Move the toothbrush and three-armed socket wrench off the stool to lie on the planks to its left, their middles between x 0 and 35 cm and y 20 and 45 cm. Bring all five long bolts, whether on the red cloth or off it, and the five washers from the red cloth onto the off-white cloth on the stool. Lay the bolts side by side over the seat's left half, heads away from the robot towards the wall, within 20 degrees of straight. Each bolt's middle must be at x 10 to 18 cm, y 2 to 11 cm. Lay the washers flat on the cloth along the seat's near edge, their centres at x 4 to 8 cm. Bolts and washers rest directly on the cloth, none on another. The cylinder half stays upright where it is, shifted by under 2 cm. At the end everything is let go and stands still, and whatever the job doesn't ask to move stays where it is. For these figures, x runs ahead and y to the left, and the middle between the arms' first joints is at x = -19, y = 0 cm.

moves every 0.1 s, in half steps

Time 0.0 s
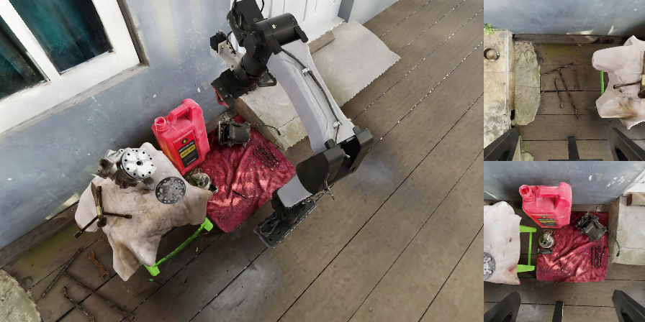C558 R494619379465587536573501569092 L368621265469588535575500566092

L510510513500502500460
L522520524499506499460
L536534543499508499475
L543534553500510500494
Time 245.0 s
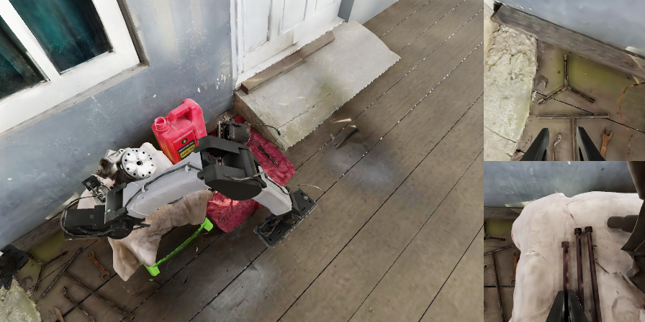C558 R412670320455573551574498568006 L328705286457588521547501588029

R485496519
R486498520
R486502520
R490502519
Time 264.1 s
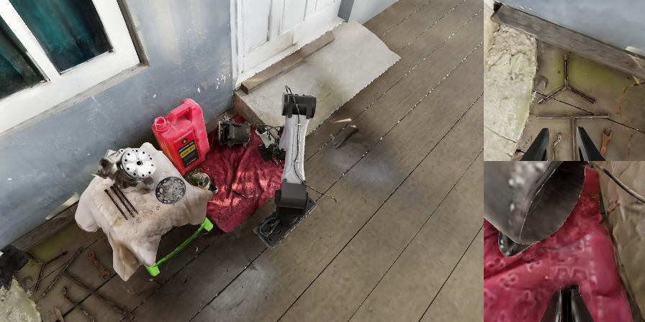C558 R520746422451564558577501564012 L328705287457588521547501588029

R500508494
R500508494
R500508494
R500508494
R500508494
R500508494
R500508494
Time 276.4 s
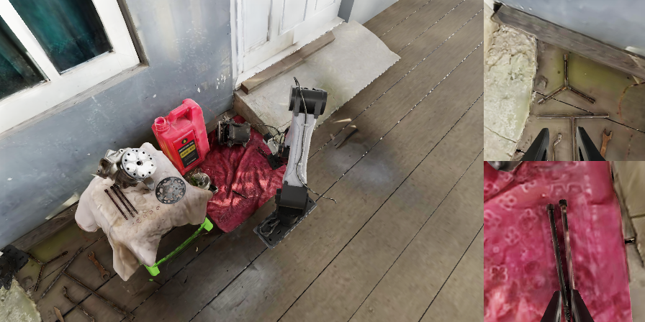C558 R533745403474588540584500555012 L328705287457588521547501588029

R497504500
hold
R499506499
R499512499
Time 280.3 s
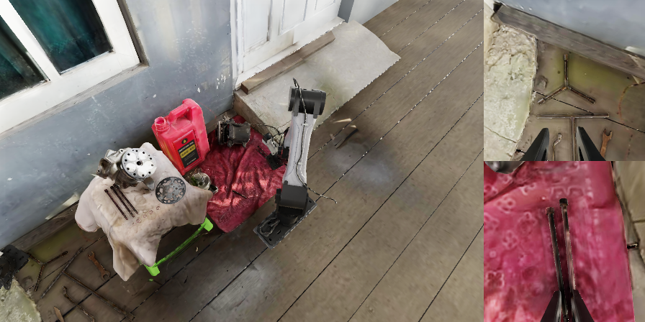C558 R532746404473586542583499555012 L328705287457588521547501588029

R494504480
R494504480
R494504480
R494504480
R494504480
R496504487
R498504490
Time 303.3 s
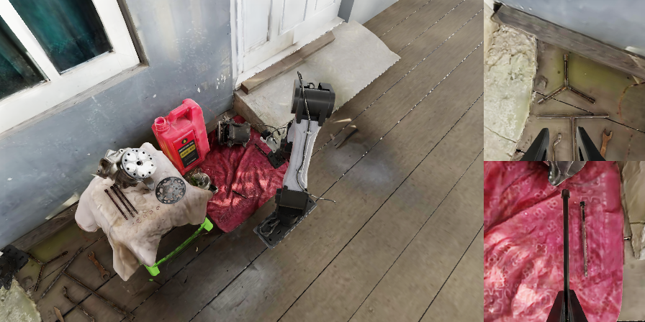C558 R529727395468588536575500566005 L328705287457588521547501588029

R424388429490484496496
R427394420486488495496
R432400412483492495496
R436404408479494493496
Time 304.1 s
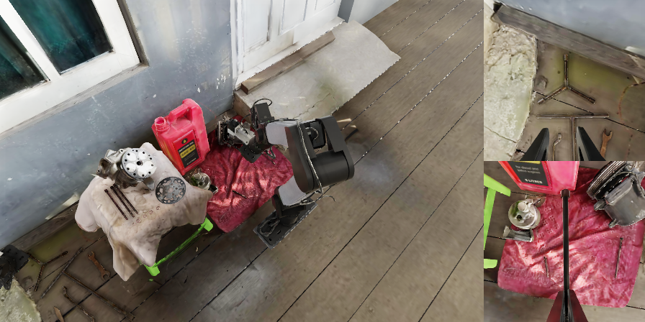C558 R501691378463589527561501579005 L328705287457588521547501588029

R448396422486498489496
R451400416487498487496
R456404410490496487496
R461406409491496489496
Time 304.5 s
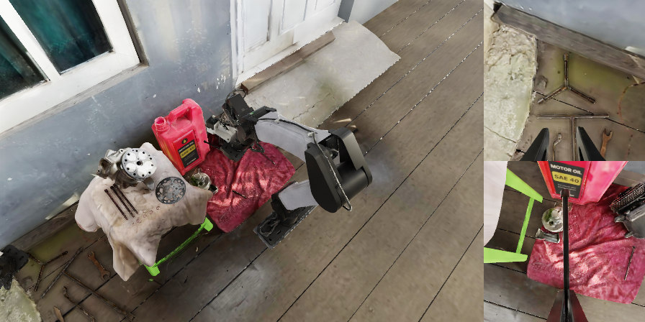C558 R487675367463591520553503585005 L328705287457588521547501588029

R465412402496494490496
R466416397497492492496
R479434401501494493496
R490448415503496494496
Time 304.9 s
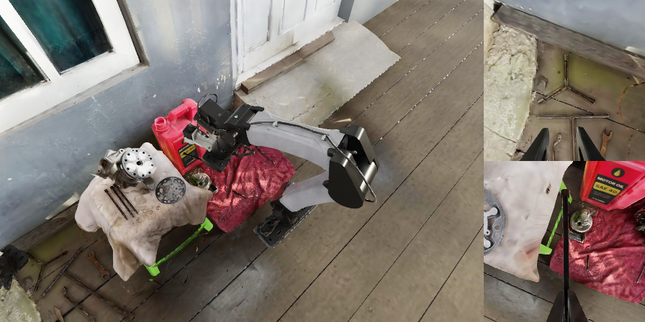C558 R477664350463592512542505590005 L328705287457588521547501588029

R498458425506498497496
R505464455506502500496
R498464456509500503496
R492464451509500506496
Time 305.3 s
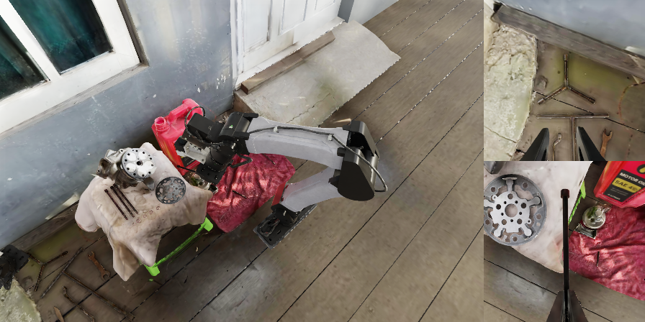C558 R474662339464593510538505592005 L328705287457588521547501588029

R482462432510494507496
R491464455509498506496
R485466463509504506496
R475470462509508506496
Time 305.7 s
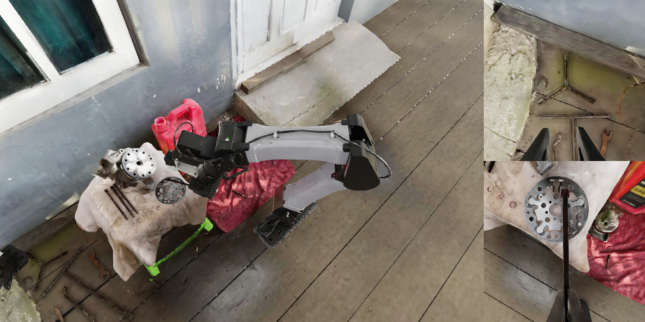C558 R470659328462592508532505595005 L328705287457588521547501588029

R464472445509506506496
R474476464509508506496
R467474474509514508496
R456470471510518510496
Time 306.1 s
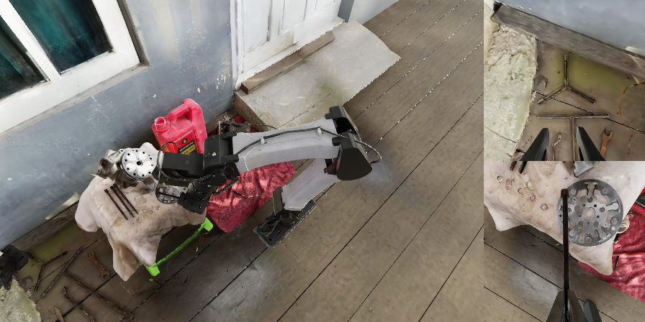C558 R465659318463592508531504595005 L328705287457588521547501588029

R440468458510518510496
R454470472509516511496
R452470481509522511496
R446468478510524513496
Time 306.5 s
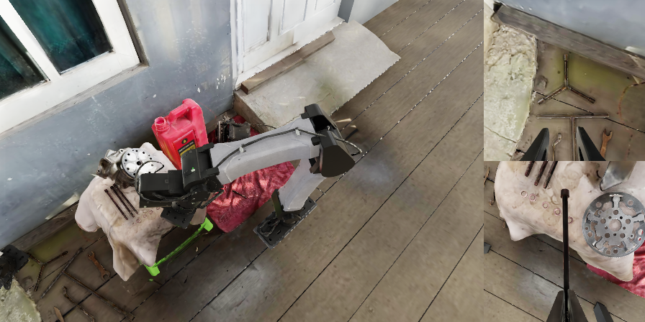C558 R457658310463592511536503593005 L328705287457588521547501588029

R429468464510524513496
R452476478510520510496
R455474484510524510496
R450470479510524510496
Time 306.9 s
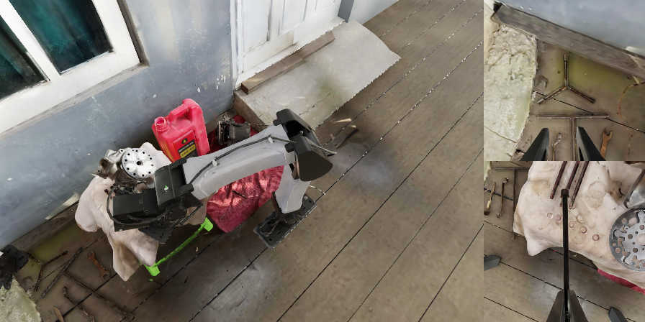C558 R447657303462591514543504590005 L328705287457588521547501588029

R437468467510524510496
R460478481511520505496
R462482491513526504496
R453480496514530503496
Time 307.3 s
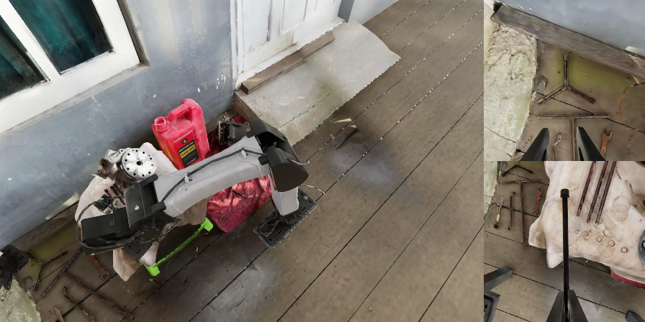C558 R438657296462591517549504587005 L328705287457588521547501588029

R438480490514534503496
R438494515514538500496
R448506545516542498496
R468506561515538496496
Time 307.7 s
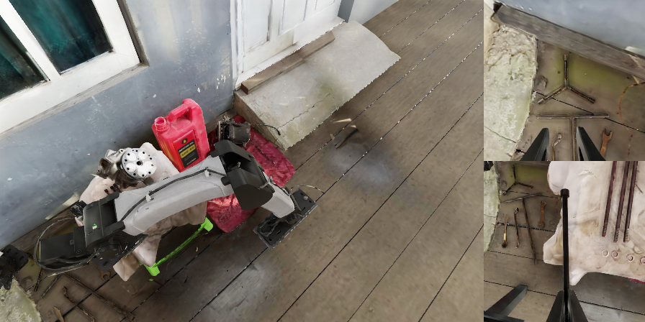C558 R423658292464590524564505577005 L328705287457588521547501588029

R474516575514530497496
R474522581516524498496
R473526577514518500496
R474524564514512500496
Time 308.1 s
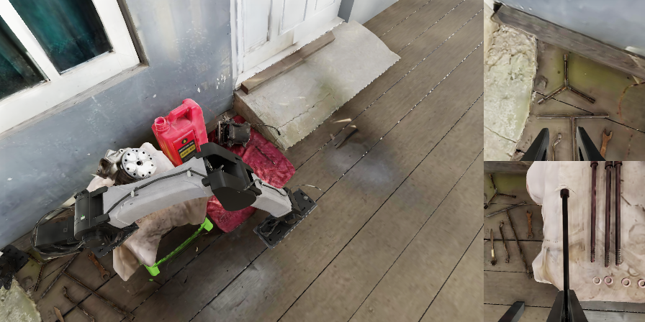C558 R419665301471591529572501569005 L328705287457588521547501588029

R470518551513508504496
R471508544511504505496
R472504540511502505496
R475502540513500504496
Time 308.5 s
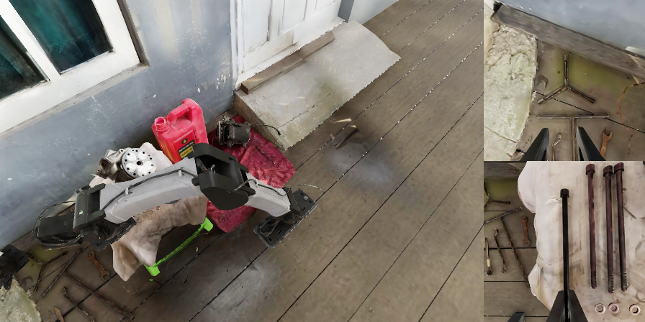C558 R416669305471591530575502566005 L328705287457588521547501588029

R479498533513498504496
R483496529511498503496
R486498528510498501496
R485500530511498500496
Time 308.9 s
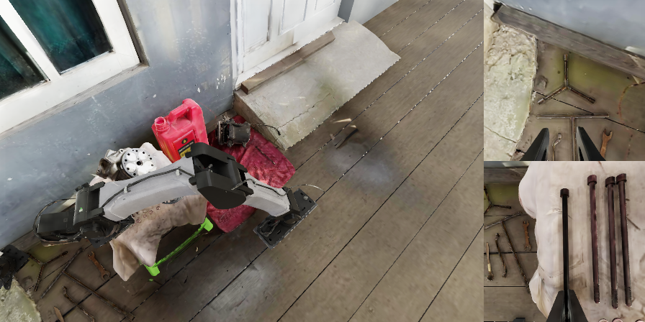C558 R414670307470590531575502566005 L328705287457588521547501588029

R486502531511498500496
R486506531510498498496
R490504527510498498496
R495504523508498497496
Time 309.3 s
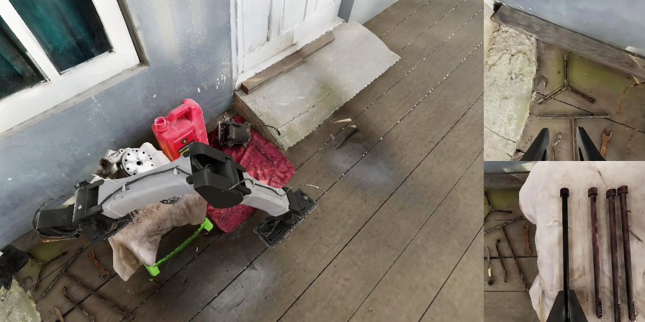C558 R411670309469590532576503565005 L328705287457588521547501588029

R499502518508498497496
R500502517508496497496
R502502518508496497496
R503502517507496496496
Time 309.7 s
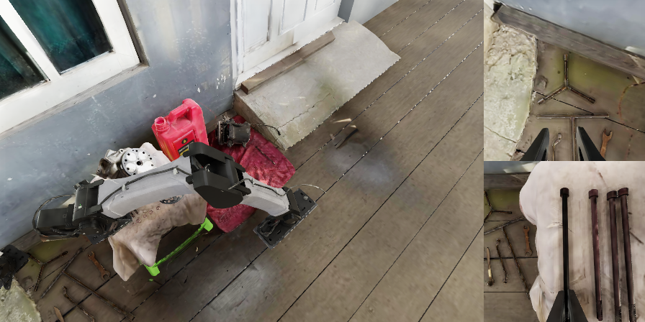C558 R411670310469589532576503565005 L328705287457588521547501588029

R503502517507498496496
R503502517508498494496
R503502517507498496496
R504502515507498496496
R504502515508498494496
R504502515508498494496
R504502515507498496496
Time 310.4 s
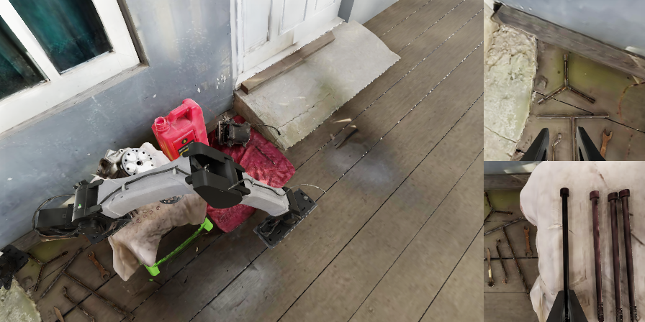C558 R411670310469589532576503565005 L328705287457588521547501588029

R504500515507498496496
R506502517508498494496
R506500517508498494496
R506500514507498496496
R506500517507498496496
R504500515507498496496
R506500517508498494496
R506500517508498494496
R506500517508498494496
R507500515508498494496
R507500515508498494496
R506500514507498496496
R506500514507498496496
R506500514507498496514
R507500515507498496508
R506500514507498496500
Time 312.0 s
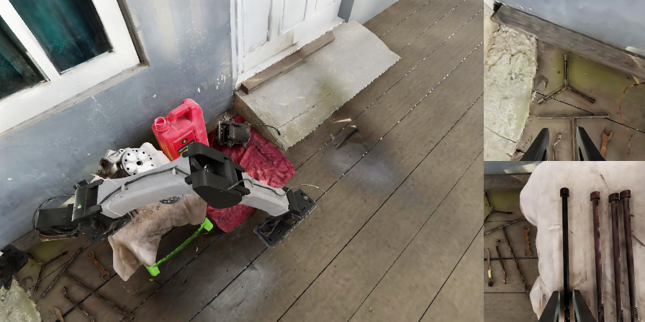C558 R411671310469589532576503565014 L328705287457588521547501588029

R507500515507498496500
R507500513507498496500
R507500513507498496500
R507500513507498496500
R506478514507498501500
R506454514504498507500
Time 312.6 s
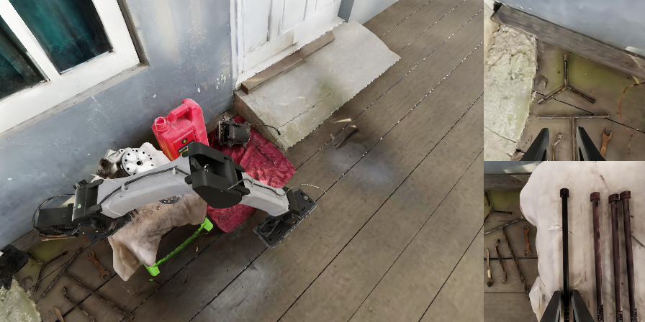C558 R411671310469589532575503566013 L328705287457588521547501588029

R507430515503500514500
R507404515502500518500
R527404507506498517500
R547410498510496513500
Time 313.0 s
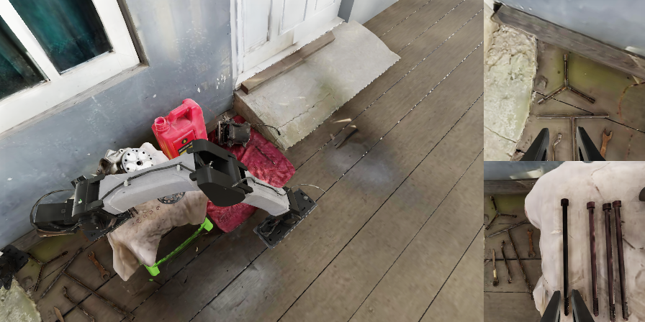C558 R410667310466589532575505566013 L328705287457588521547501588029

R576428496514494505500
R595446497518494501500
R585458499517494500500
R580458521514496503500
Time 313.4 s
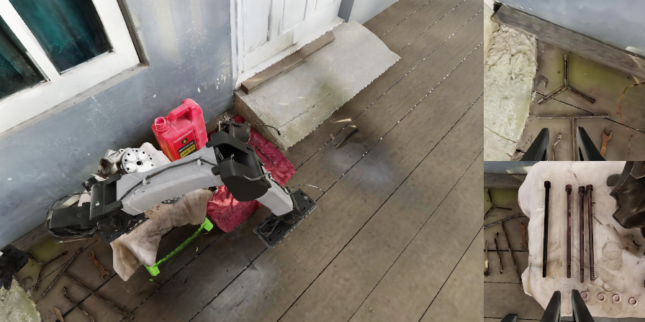C558 R421662309466588534573501569013 L328705287457588521547501588029

R578460543511498505500
R586464555509498506500
R553456543506498511500
R546458547504498513500
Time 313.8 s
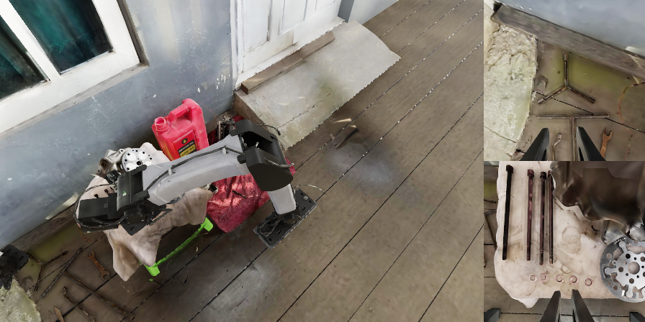C558 R435661314468588536572497570013 L328705287457588521547501588029

R549468550504496513500
R567476560503494508500
R546470545502494510500
R542468540500492511500
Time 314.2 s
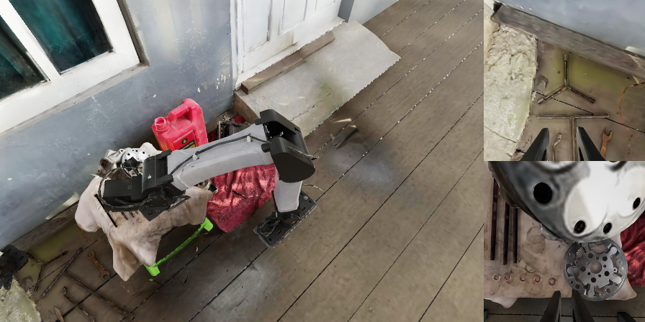C558 R444660323468588537572497570013 L328705287457588521547501588029

R547476540499492510500
R567486551499492507500
R549480539500494508500
R543480536499492510500
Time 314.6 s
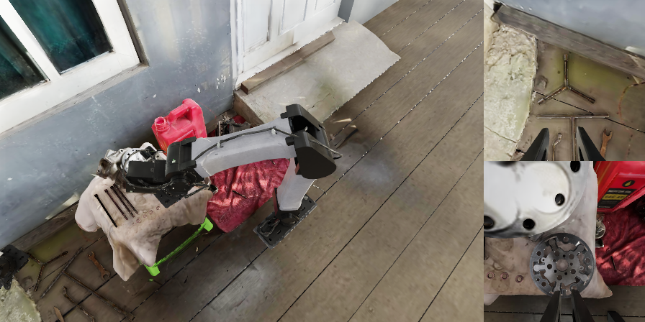C558 R452660330468588535571497570013 L328705287457588521547501588029

R543486542499490507500
R562494557497492506500
R544488540499492507500
R539488538500490508500
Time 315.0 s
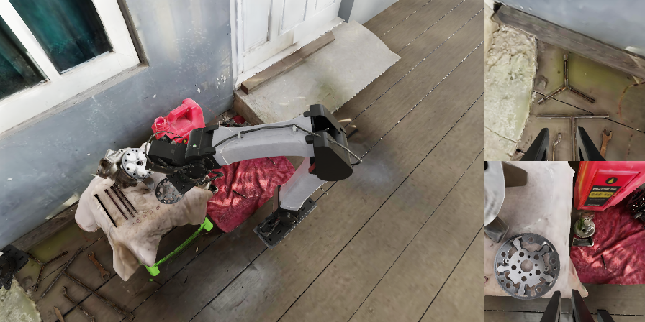C558 R461660338469589534571498570013 L328705287457588521547501588029

R539494540499490507500
R553502557499492504500
R537494539502492507500
R530494538500488508500
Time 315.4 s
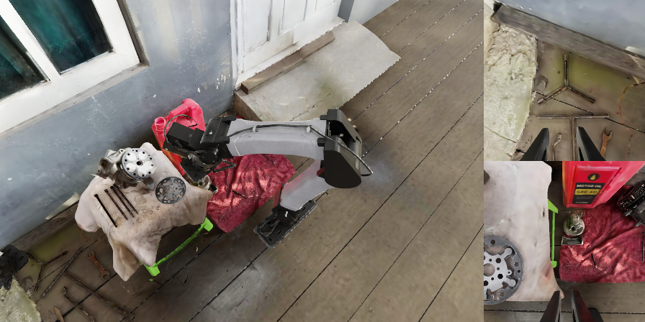C558 R469662347471590532572498570013 L328705287457588521547501588029

R532500542500488508500
R543506562500492506500
R529500539502490507500
R523502534503486508500
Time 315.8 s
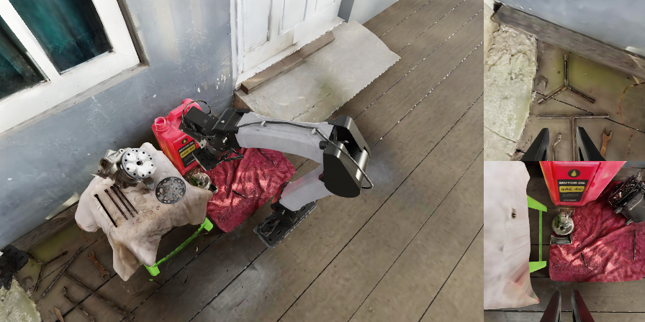C558 R476665356474591531573498568013 L328705287457588521547501588029

R527510538503486508500
R540518553503490508500
R525506538504490510500
R519510532506488511500
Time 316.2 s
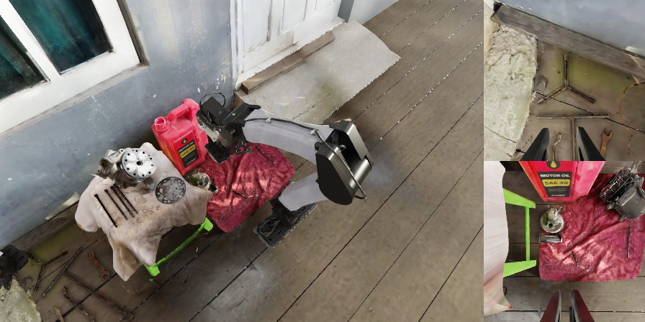C558 R483669364475593528573499568013 L328705287457588521547501588029

R519516535507488513500
R535530548507490510500
R520516534507490510500
R516520532509488511500
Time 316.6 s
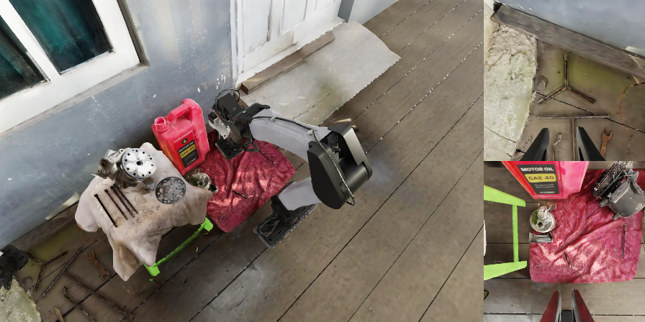C558 R490675370474593528574500568013 L328705287457588521547501588029

R519530535509488511500
R533548543507492507500
R517532531507490507500
R512530531509488508500
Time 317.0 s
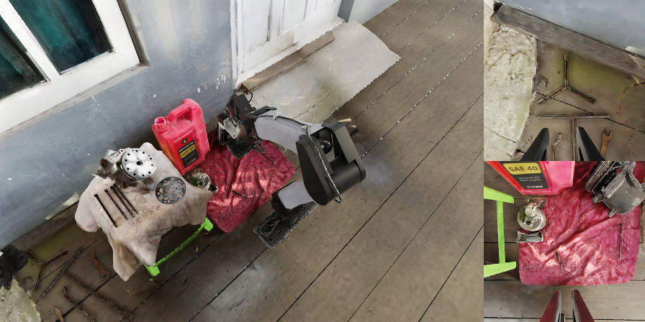C558 R496682375475593526574501568013 L328705287457588521547501588029

R516534535510488510500
R532550542509492508500
R519536529510492507500
R513534532511490508500
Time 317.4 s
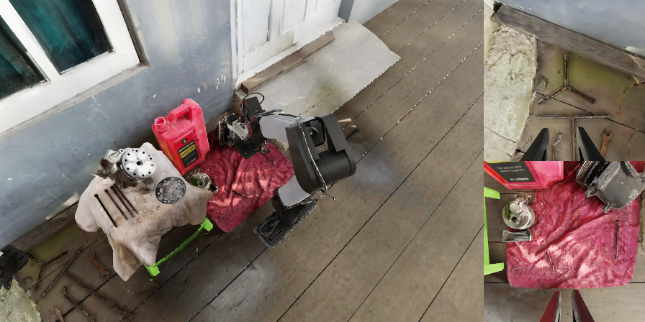C558 R502690379475593526574502567013 L328705287457588521547501588029

R516536538514490511500
R529552542511492508500
R519536529511492508500
R513532532514490508500
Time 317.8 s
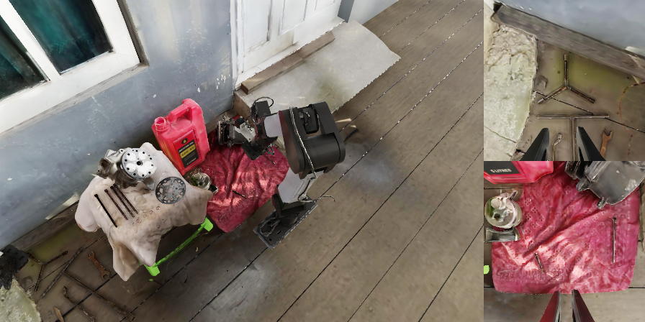C558 R508699384474593526575502567013 L328705287457588521547501588029

R516534538516490510500
R530552541513492507500
R517536528511492505500
R516532532514490505500
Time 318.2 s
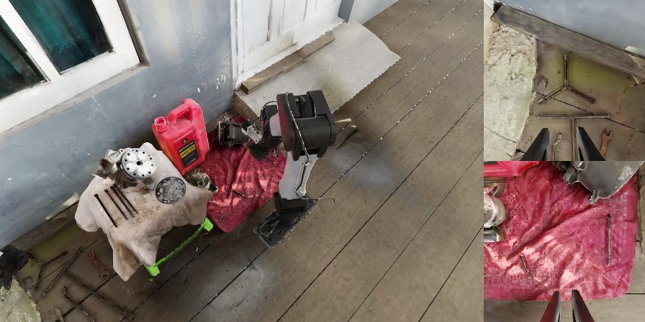C558 R514707388474593526575503566013 L328705287457588521547501588029

R518534539516492507500
R530552543513494507500
R520532534513494507500
R516526544518492507500
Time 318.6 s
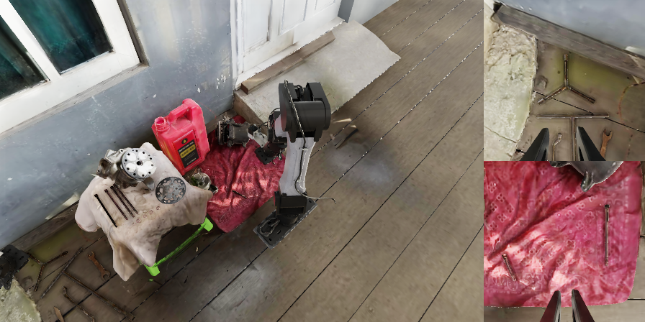C558 R520717390474593525576504565013 L328705287457588521547501588029

R516524558521492507500
R528544560518494507500
R519526552516492507500
R518524553518492507500
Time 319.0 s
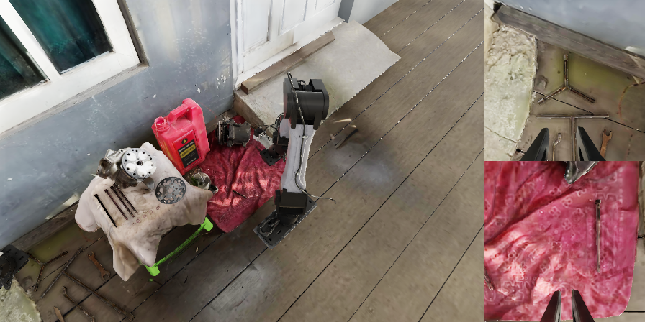C558 R525725393473593525576504565013 L328705287457588521547501588029

R518528556518492507500
R523544553516492507500
R516532541514494505500
R508522538514492505500
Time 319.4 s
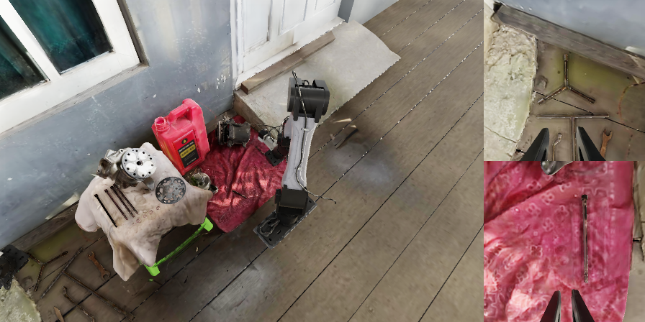C558 R530734398472592527576504565013 L328705287457588521547501588029

R501516537516492507500
R500520534513492507500
R500520525510494507500
R497512523510494507500
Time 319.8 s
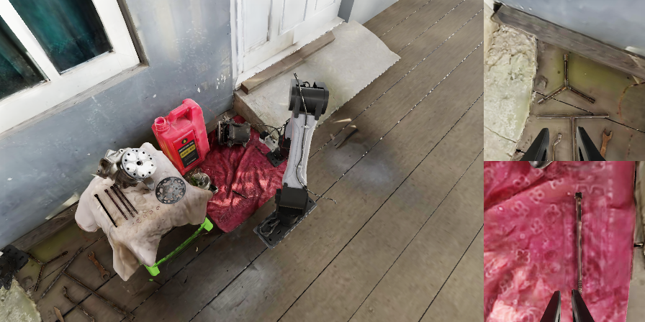C558 R531740401471591528575503566013 L328705287457588521547501588029

R497506523511494505500
R496504521511494505500
R497504520510494507500
R496504518510494507500
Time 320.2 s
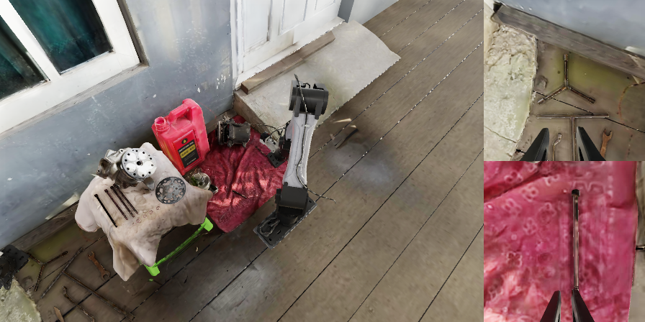C558 R532743402470591529575503567013 L328705287457588521547501588029

R496504518510496507500
R493498516509496506500
R492494514509496506500
R493490516509496506500
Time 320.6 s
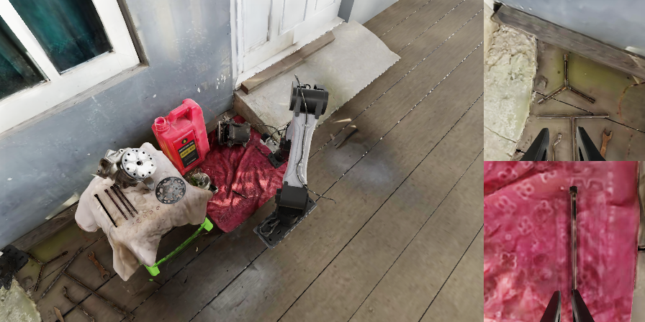C558 R532744402470591529575503567013 L328705287457588521547501588029

R492488514509496506500
R492490514507496507500
R492490511507496507500
R492490511506496506500
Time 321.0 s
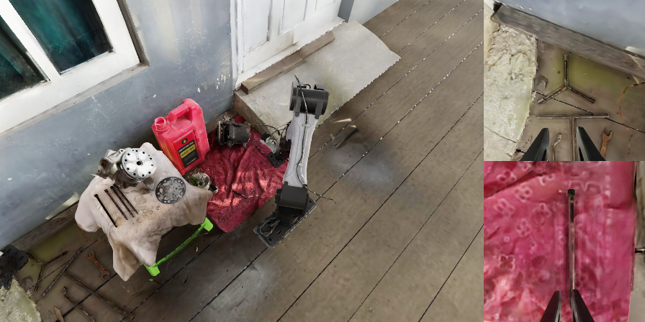C558 R532744403470590530575503567013 L328705287457588521547501588029

R492490509506496506500
R492490509506496506500
R492490509506496506500
R492490509506496506500
R492490509506496506500
R493490507504496504500
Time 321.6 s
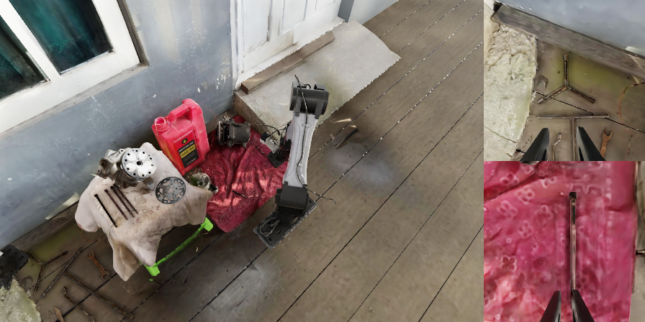C558 R532744403469590530574503567013 L328705287457588521547501588029

R496492507506496503500
R499494507
R499494507
R500494506
